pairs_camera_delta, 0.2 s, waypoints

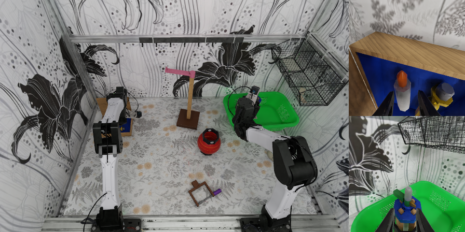R 383 -88 938, 57 -59 57, 82 44 -36, 32. L -314 31 1113, -25 47 85, 17 88 -44, 32. Camera 919, 0 -63 -78

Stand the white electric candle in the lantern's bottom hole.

R: position x=+0 y=+0 z=+1 rotation rx=+0.2 ry=+0.2 rz=+0.4 grip=+1 | L: position x=-9 y=+1 z=+12 rotation rx=+1.4 ry=-0.5 rz=-1.2 grip=-1
